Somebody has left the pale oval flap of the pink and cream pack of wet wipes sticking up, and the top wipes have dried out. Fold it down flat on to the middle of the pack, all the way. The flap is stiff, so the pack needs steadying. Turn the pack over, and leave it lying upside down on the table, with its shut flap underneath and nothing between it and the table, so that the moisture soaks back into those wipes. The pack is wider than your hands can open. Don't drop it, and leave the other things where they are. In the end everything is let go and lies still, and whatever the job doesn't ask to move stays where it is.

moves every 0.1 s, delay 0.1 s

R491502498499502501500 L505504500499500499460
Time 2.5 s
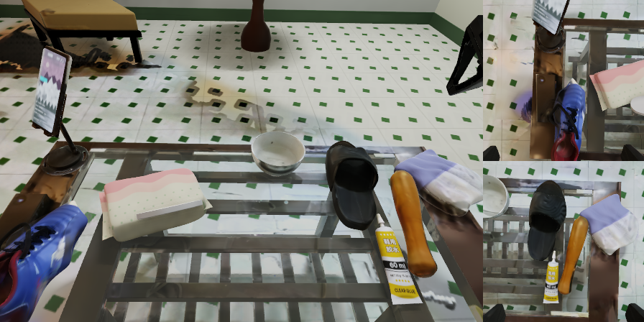C543 R577547328498590543600500505095 L414545321498589545600500505094

R483503496498504502500 L510508500498499497460
R465507492497510505500 L519518501495498494460
R452511487495514508500 L527524501493497492460
R437517481494521511500 L536533503491495489460
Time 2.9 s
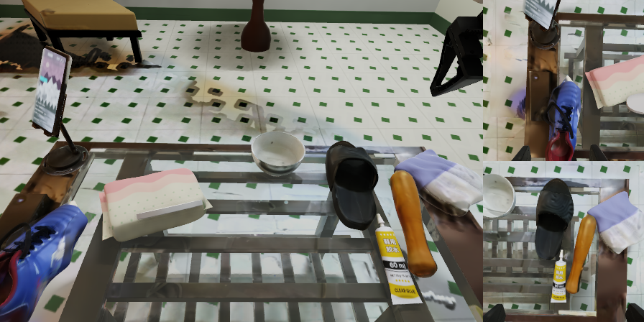C543 R572548328497591542600501504095 L416548321500591542600498505046

R431520478492528512500 L541538504489493487473
R427525476491533513500 L542543506488491486491
R429528477491537513500 L543545508488490484500
R432535480491539513500 L542547510488490483500
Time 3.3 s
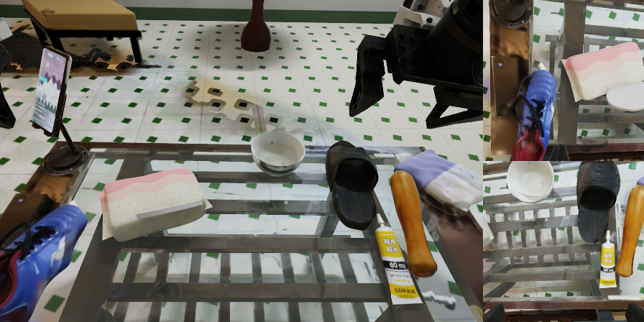C543 R543555319491594533599513490095 L430562322509595529599488509000

R431538483491539513500 L542547511488491483500
R431540485493539514500 L540548513488491483500
R429541485494538515500 L539550514488492482500
R430546485494537515500 L533547514490492483500
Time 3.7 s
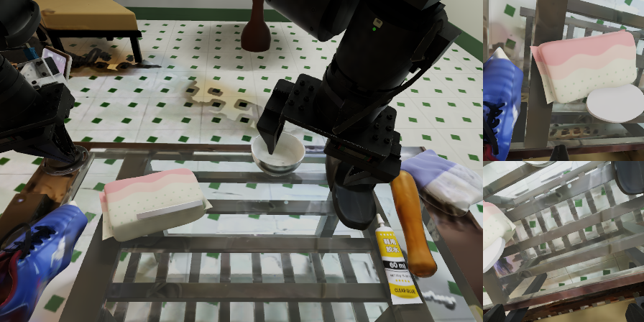C543 R519568310490597524590519461095 L442579324521596516595476519000

R430549486494536515500 L529543514491493484500
R438549489494532514500 L523533513495495488500
R444548491495528513500 L520527512498497492500
R455541494497521510500 L515518508500499495500
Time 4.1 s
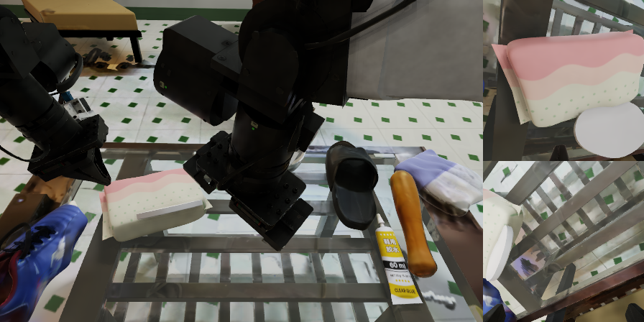C543 R501582305487597521576523439095 L448593327531595509591468527000

R463536495499514507500 L511512506500499496500
R474526496500508505500 L507506503499499497500
R484519497500505503500 L505504500498499497500
R492511499501504501500 L505503497497500497500
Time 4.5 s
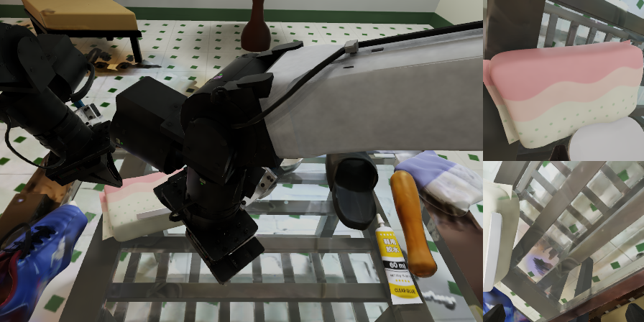C543 R489594302483596520564526428095 L451598330533594511590465527000

R497507499 L505502495497500497500
R501506498 L504502494497500498500
R503506498 L504502494497500498500
R504507498 L503502495497500498500
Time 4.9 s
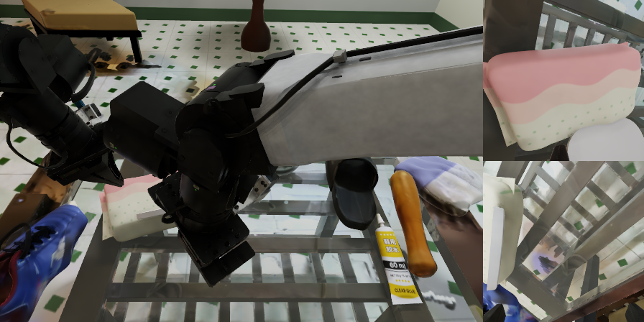C543 R486595302480596521561529426095 L451598331533594512589465527000

R504507498 L503501496497500499500
R504506499 L501501497
R503504500 L501500498
R503502500
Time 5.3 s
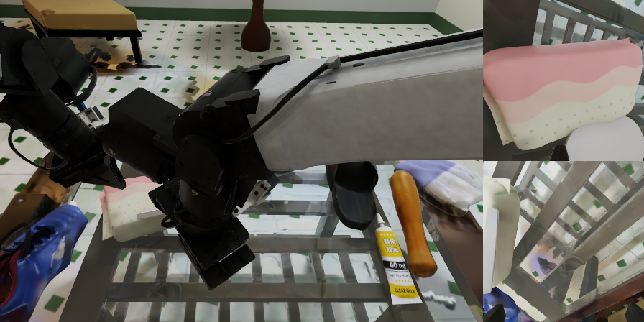C543 R486596302481596521561528426095 L452598330535593510589464528000

R502501500
R502500499
hold
L499499502
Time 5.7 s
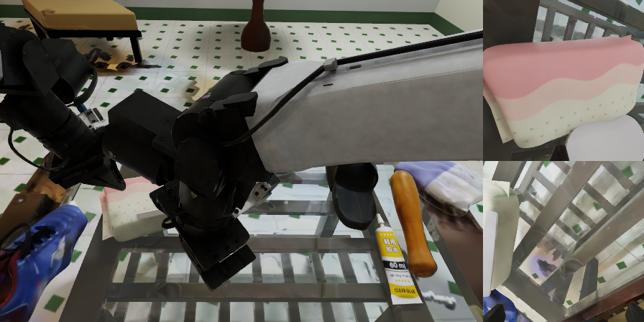C543 R486597302483596522561528426095 L452599330535593509589464529000

L500499502
L500499502
L500499502
L500499502
L500499502
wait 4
R498502500 L498505500501501499500
R498504500 L497509499501501498500
R496509499 L496517497501501497500
R495514499 L496523494500501496500
R492518500 L495525494500501496500
R490519501 L495524497501502496500
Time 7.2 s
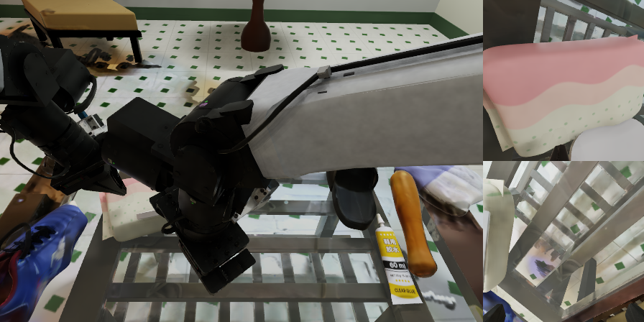C543 R486599301484596521562527426095 L452602329537593509588462529000

R488519503 L494522494500502498500
R488518505 L493521491498501501500
R487515510 L491521487495501503500
R487512513 L490521484493501505500
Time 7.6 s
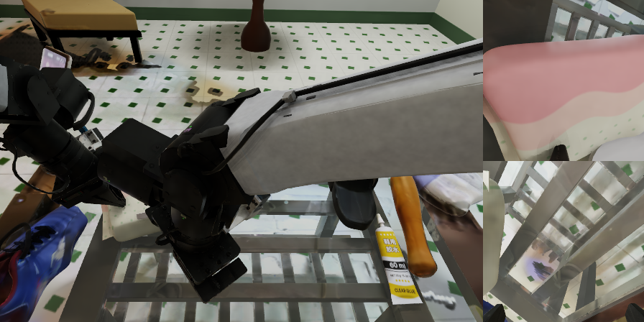C543 R484604301484597521562526426095 L451608328538592508588461529000

R485500521503503504500 L488523481492501506500
R481487529506504507500 L486525479491500507500
R478474536507504509500 L487524479491500506500
R480469539507505508500 L487523479491500506500
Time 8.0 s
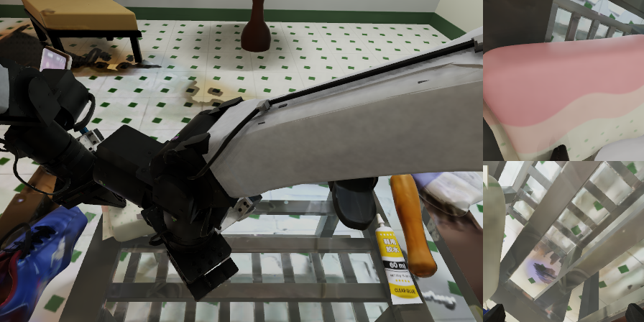C543 R482607303485597521561526426095 L451608328538592508588461528000

R484474538505504504500 L487523479491500506500
R484476539505504503500 L487523477490500506500
R484480541505504503500 L488522476489500506500
R489487539503504501500 L488522475489500506500
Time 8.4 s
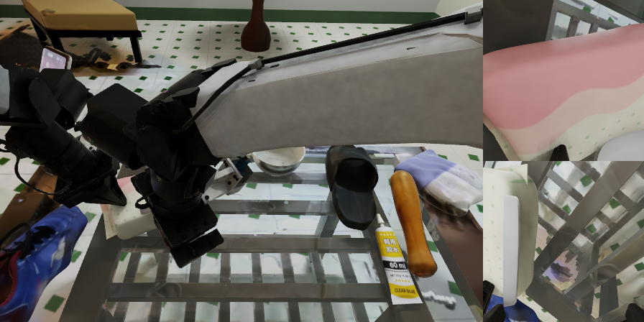C543 R476599313480595526556532423095 L450609329538592510588461528000

R494500532499503497500 L488522475489500506500
R496508530497502495500 L488522475489500506500
R498514525496501495500 L488522475489500506500
R500516520495501495500 L488522475489500506500
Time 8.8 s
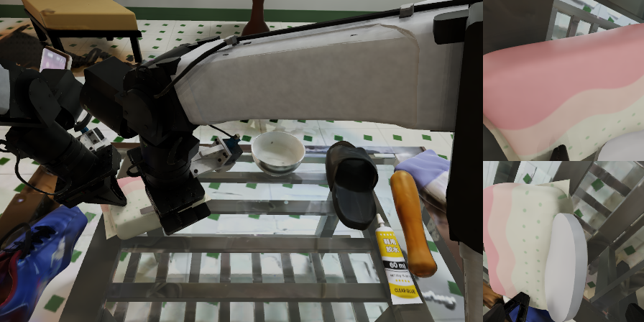C543 R472598322482595527552532421095 L450609329538592510588461528000

R501518514494500495500 L488522475489500506500
R499519512494500496500 L488522475489500506500
R500523508493500497500 L488522475489500506500
R501526506493500497500 L488522475489500506500
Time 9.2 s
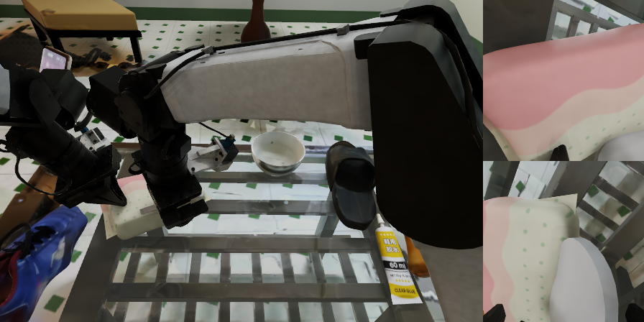C543 R472605327489597523552525418095 L450609329538592510588461528000

R501527503493500497500 L488522475489500506500
R500527501493501498500 L488522475489500506500
R500524500493501498500 L488522475489500506500
R502528499492502497500 L488520475489500506500
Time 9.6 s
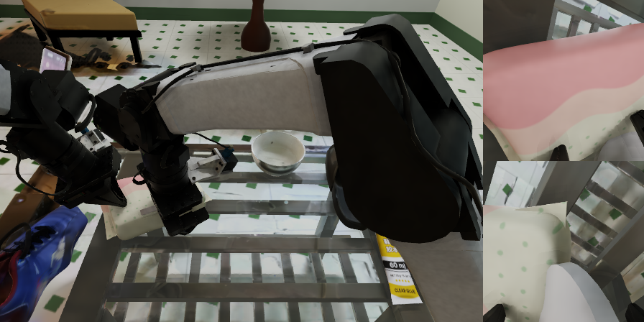C543 R473611327493598519552520417095 L450609329538592510588461528000

R499523509495504499500 L488519475489500506500
R495519519498505501500 L488517476490500506500
R493516526500505503500 L488517476490500506500
R492514531501505504500 L488517476490500506500
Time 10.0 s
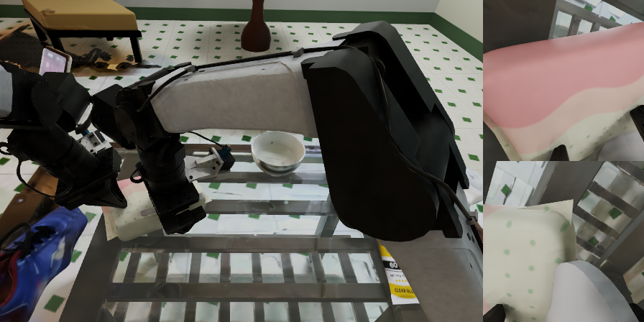C543 R471612329494598518551519416095 L450610329538592510588461528000

R496516527500505502500 L488516476490500506500
R498517520499504501500 L489516476490500506500
R501517512498503500500 L488516476490500506500
R502516511 L488516476490500506500
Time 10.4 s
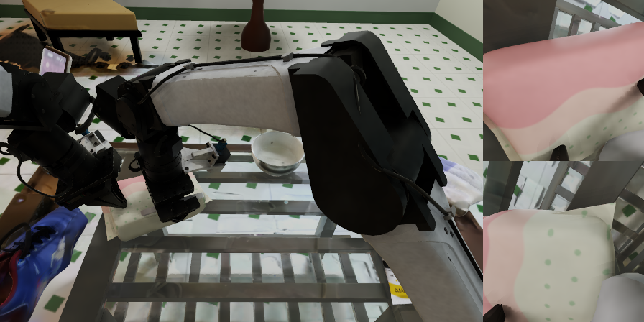C543 R469612335491597521548522415095 L450610329538592510588461528000

R502516511 L488516476490500506500
R502516511 L488516476490500506500
R502516511 L488516476490500506500
R502515511 L489516476490500506500
R502515510 L489516476490500506500
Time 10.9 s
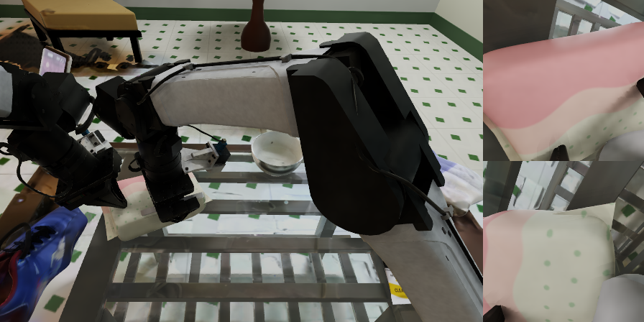C543 R469613335491598520548522415095 L450610329538592510588461528000

R502515510 L488516476490500506500
R502515510 L488516476490500506500
R500506509501501503500 L488518476489500506500
R498497508503501506500 L487520477489500507500
R496485507505500511500 L486522477489500508500
R493472505507498515500 L485524477490500508500
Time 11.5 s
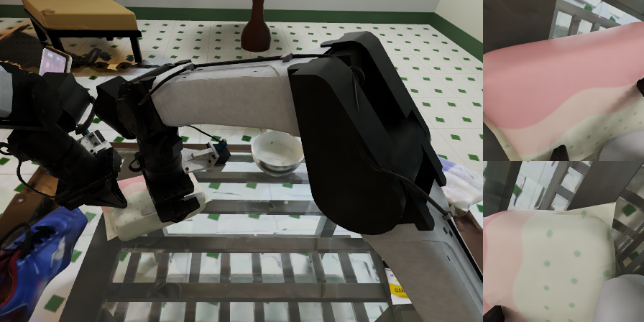C543 R469613335491597520548522415095 L450610329538592510588461528000

R490459504509497517500 L484525477490499509500
R486447502510496519500 L484526477489499509500
R483441502511495520500 L484525478489499509500
R483442501511495519500 L484525477489499509500
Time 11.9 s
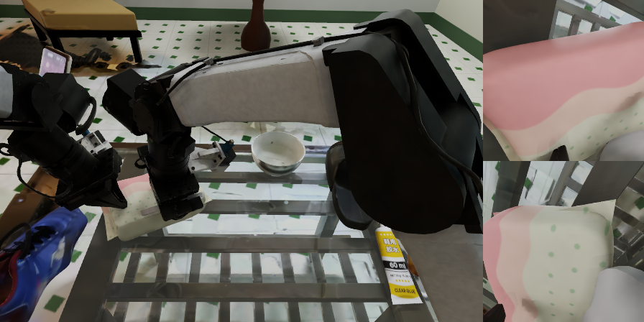C543 R469609335482595524545530416095 L450610329538592510588461528000

R482448512511496516500 L484525477489499509500
R479450524513498515500 L484525478489499509500
R478455530512498512500 L484525477489499509500
R475456534511498512500 L484525477489499509500
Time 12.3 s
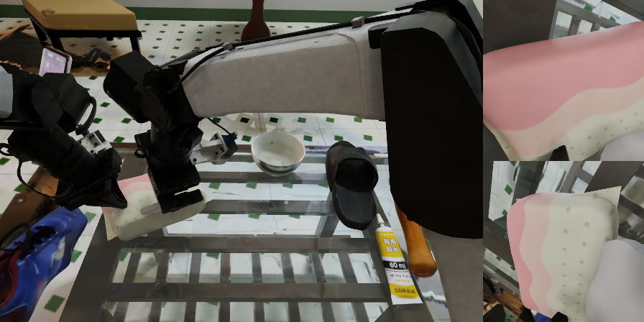C543 R468602334474593528543537418095 L450610329538592510588461528000

R476464535509498509500 L484525477489499509500
R480477530505498506500 L484525476489500509500
R480483527503498505500 L485525474488500509500
R480488526502498505500 L485525473488500509500
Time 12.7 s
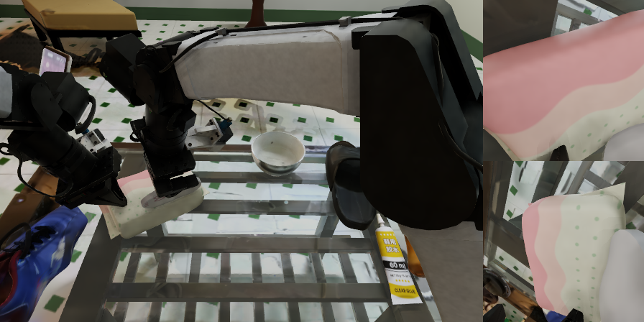C543 R466599339475593527545536418095 L450610330537592511588461527000

R480492527502498505500 L485525473487500509500
R481496528501498505500 L486525472487500509500
R481499530501498505500 L486525472487500509500
R481500531502499505500 L486525472487500508500
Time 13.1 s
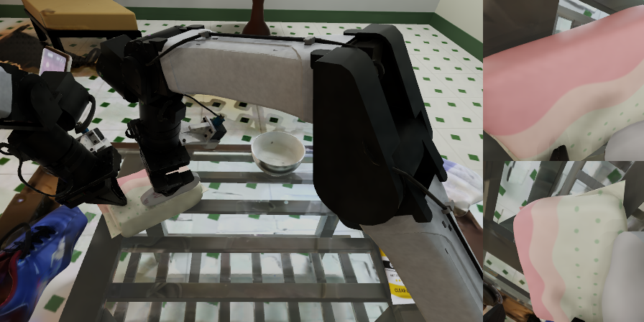C543 R464602341479595521547529417095 L450610330537592512588461527000

R483505530502499505500 L486525471486500508500
R484509527502499505500 L487525470486500508500
R487512523502499505500 L487526469486500508500
R489514520502499504500 L487526469486500508500
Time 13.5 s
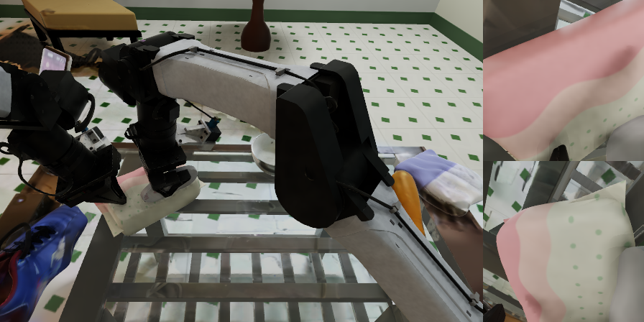C543 R462608345482597514549521415095 L449610331537592513588461527000

R490511518503500504500 L487526468485500508500
R491512518504500504500 L487526468485500508500
R491510518505500505500 L487526468485500508500
R490509519505500505500 L487526468485500508500
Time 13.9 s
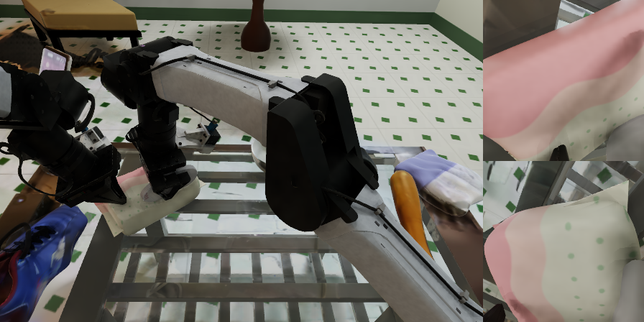C543 R462610345483598511549518415095 L449610331537592513588461527000

R490509519505500505500 L487526468485500508500
R490509519506500505500 L487526468485500508500
R490509519506500505500 L487526468485500508500
R490509519506500505500 L487526468485500508500
R490509519506500505500 L487526468485500508500
R490508519506500505500 L488526468485500508500
R495504511504500504500 L487526468485500508500
R500500503503500502500 L487527467485499508500
R503497498502500501500 L486528466484498509500
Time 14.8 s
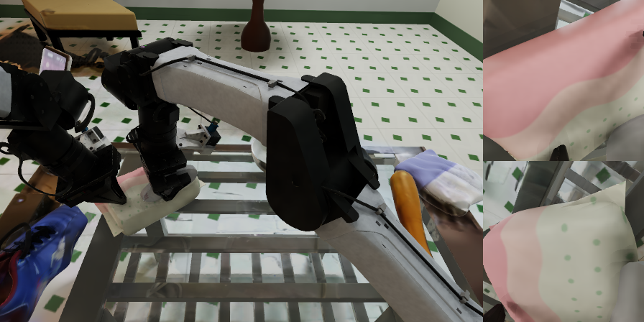C543 R462610345483598511549518415095 L449610331537592513588461527000

R504489495502500501500 L486529464484497509500
R504479490504496505500 L484530463483496510500
R504470487508493509500 L483531461482494510500
R503458484511489514500 L483531460482494511500
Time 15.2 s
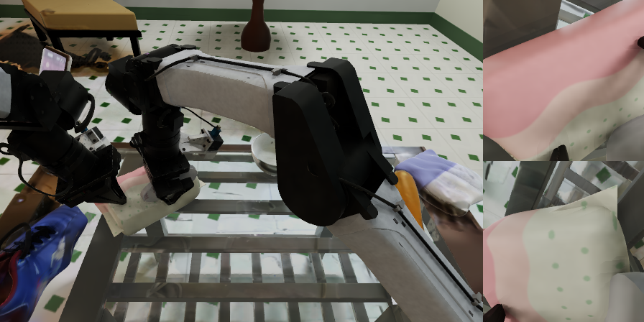C543 R465612343482598511549519415095 L449610331537592514588461528000

R494447487514485519500 L482532459481493511500
R482440494517483524500 L481532459481493512500
R477439496518483525500 L481532457480494512500
R476449498515485521500 L480532457481495512500
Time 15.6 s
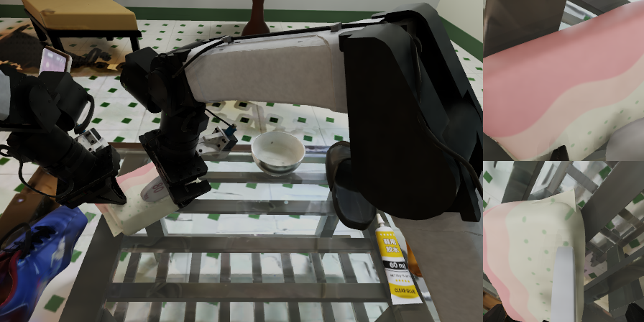C543 R470605337475596514554527420095 L449610331537592515587461531000

R477458500512487517500 L480532457481496513500
R477468505509490512500 L481532457481496513500
R480474506506492509500 L481532457480497513500
R480473508506494509500 L480532457480498513500
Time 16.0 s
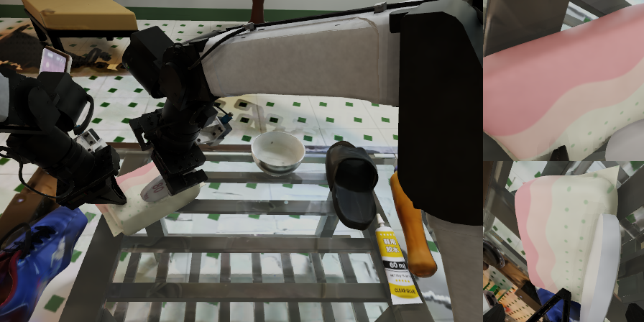C543 R466597338460589521556542429095 L449610331537592515586460533000

R477471513508495510500 L481532457481498513500
R477476514508496509500 L480533456480498513500
R477479516507496509500 L480532457480498513500
R479484516506497507500 L480532457480498513500
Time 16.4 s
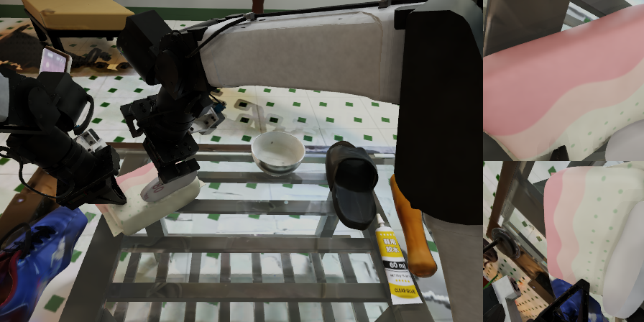C543 R462592340455586523555548432095 L449610331536592516586460533000

R477484518506497507500 L481532457480498513500
R476485521506497507500 L480533456480498513500
R474486523506497507500 L480533456480498513500
R473487525507497507500 L480533456480498513500
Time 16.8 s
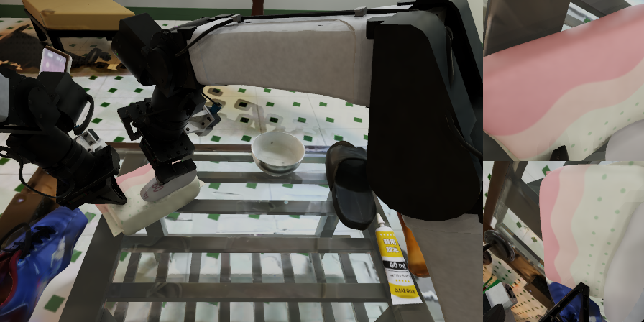C543 R460594341458588520557543430095 L449610331536592516585460534000

R473488525507497507500 L481532456480498512500
R474490526508497508500 L481532457480498512500
R474491527508497508500 L481532456480499512500
R476489526510497509500 L481532456480499512500
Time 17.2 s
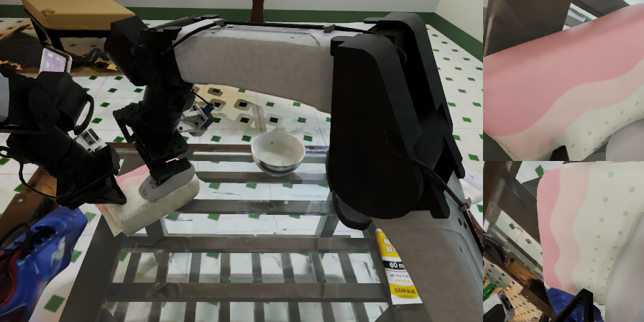C543 R458597342461591516559538429095 L449610331536592516585461534000

R478486525510497510500 L481533455480499512500
R479484524511498511500 L481533456480499512500
R480483524511498511500 L481532456480499512500
R480483524511498511500 L481532457480499512500
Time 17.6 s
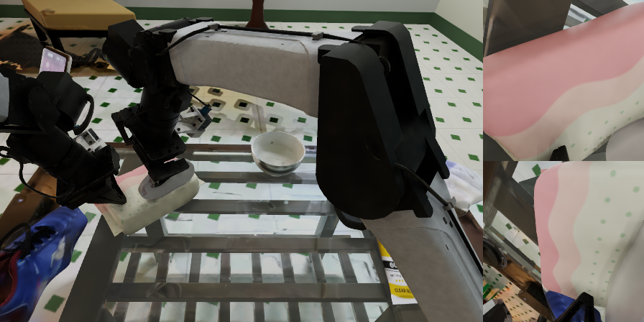C543 R457598343462591515560537429095 L449610331536592516585461534000

R480483524511498511500 L481532456480499512500
R480483524511499511500 L481533455480499512500
R480483524511499511500 L481533455480499512500
R480483524511499511500 L481532456480499512500
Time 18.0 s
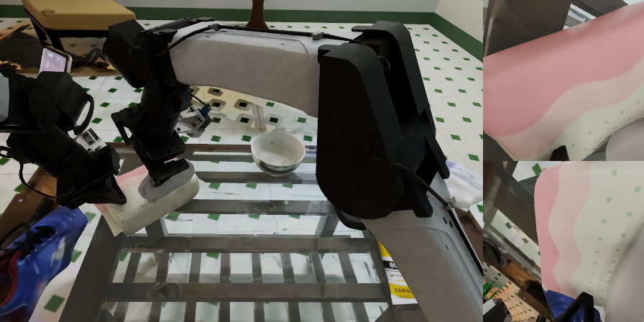C543 R457598342461591514561537430095 L449610331536592516585461534000

R480483524511499510500 L481532457480499512500
R483476518513498513500 L481532456480499512500
R487469511515497515500 L481533455480499512500
R489464511516498515500 L481533455480499512500
R491453512516498514500 L481532456480499512500
R489449516515499512500 L481532456480499512500
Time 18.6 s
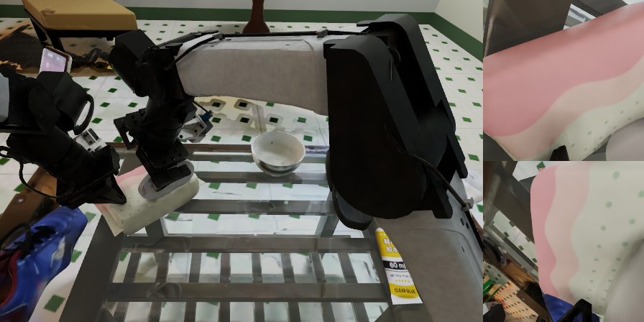C543 R457600342458589517560542432095 L449610331536592516585461534000

R487451520514499511500 L481532456480499512500
R484456524514500511500 L481533455480499512500
R482457528514500511500 L481532456480499512500
R481465532513501510500 L481532456480499512500
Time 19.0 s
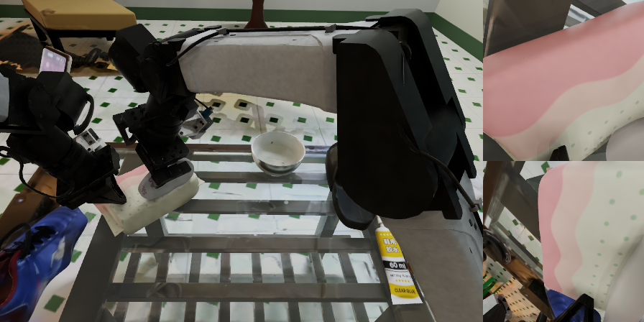C543 R457598343457588518560543433095 L449610331536592516585461534000

R480473534512501509500 L481532456480499512500
R482482534512501509500 L482533455480499512500
R484490533511501508500 L482532454479499511500
R487499530510501506500 L483532453479499511500
